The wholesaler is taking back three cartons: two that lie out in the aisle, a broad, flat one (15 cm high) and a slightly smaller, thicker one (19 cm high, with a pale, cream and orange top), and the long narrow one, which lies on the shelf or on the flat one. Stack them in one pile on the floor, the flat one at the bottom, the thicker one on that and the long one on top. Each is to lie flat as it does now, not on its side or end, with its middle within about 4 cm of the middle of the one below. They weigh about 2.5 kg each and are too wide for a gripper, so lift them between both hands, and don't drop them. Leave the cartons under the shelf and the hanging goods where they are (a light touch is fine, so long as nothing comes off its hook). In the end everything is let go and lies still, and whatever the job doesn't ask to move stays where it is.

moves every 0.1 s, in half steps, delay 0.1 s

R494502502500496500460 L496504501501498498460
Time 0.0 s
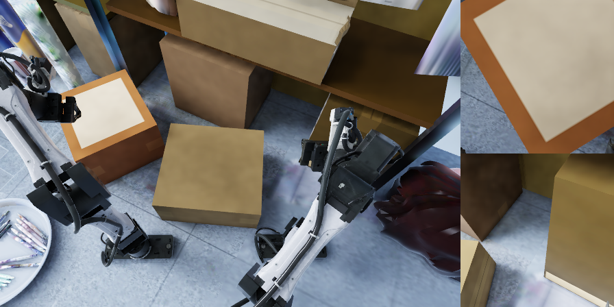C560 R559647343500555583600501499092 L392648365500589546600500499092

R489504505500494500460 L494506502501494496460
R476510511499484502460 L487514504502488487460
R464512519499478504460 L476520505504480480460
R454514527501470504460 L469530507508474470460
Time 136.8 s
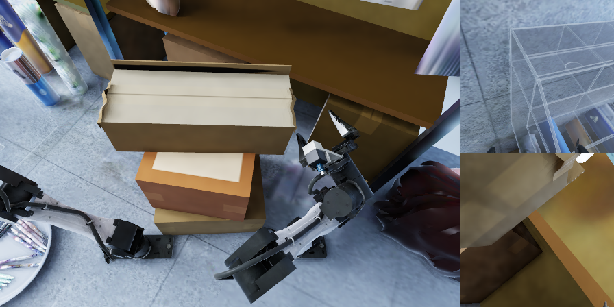C560 R551636348457480588563424514089 L311683343484585551413464533049

L487498498
L487496498
L487496498
L487496500
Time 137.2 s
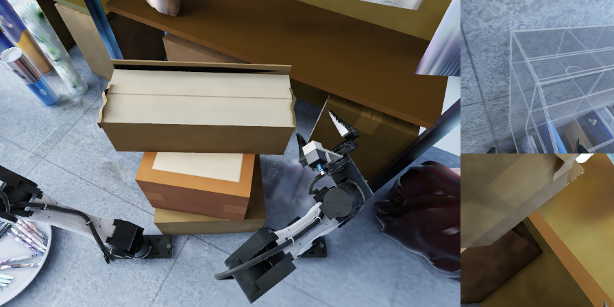C560 R551636348457480588563424514089 L311683343484585550412464532049

L489498499
L493502498
L495502497
L496500499
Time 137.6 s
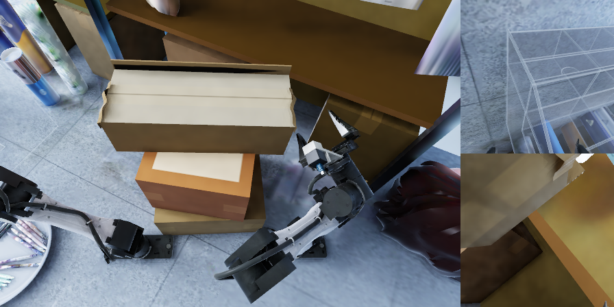C560 R551636348457480588563424514089 L310683343483585550412464531049

L496500499
hold
hold
hold
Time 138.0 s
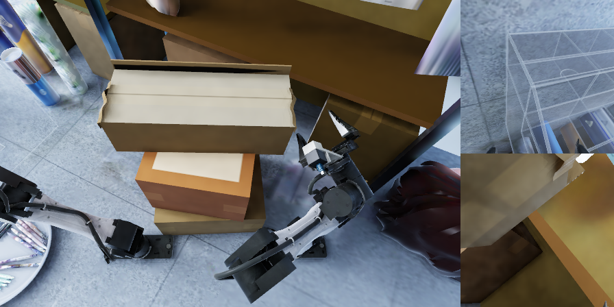C560 R551636348457480588563424514089 L310683343482585550412464531049

hold
L500500506
L502502512
L503504518
L508506519
L510508520
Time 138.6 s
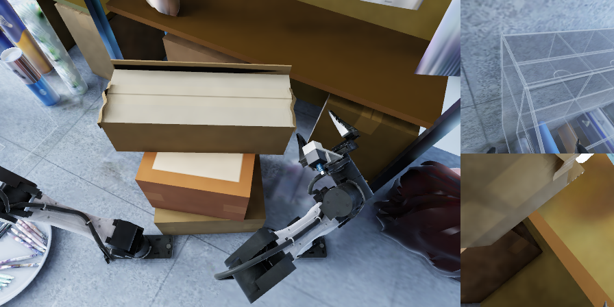C560 R551636348457480588563424514089 L308683343480584550413462530049

L511510524
L515512527
L516514524
L518516524500502494500
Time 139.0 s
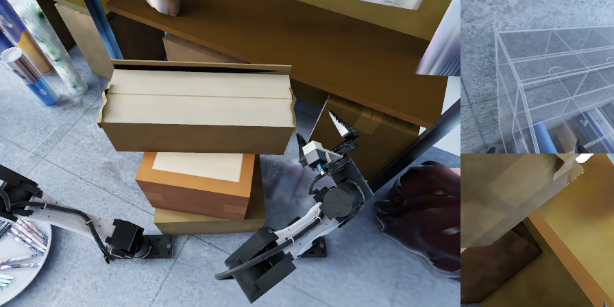C560 R551636348457480588563424514089 L308683346479584551413460530049

L520518523500502492500
L520518525498502494500
L519516521498502494500
L519520519498502492494
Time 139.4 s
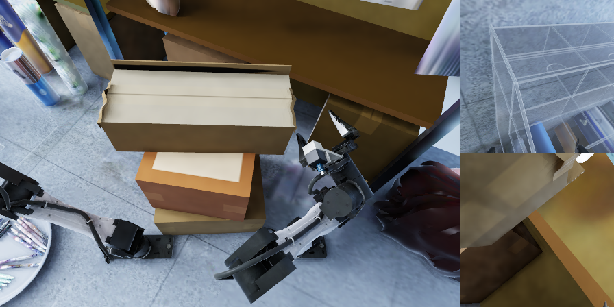C560 R551636348457480588563424514089 L308685348480584551413461530049

L515516516498502494494
L513520515
L514524517498502494495
L514530519498502492495
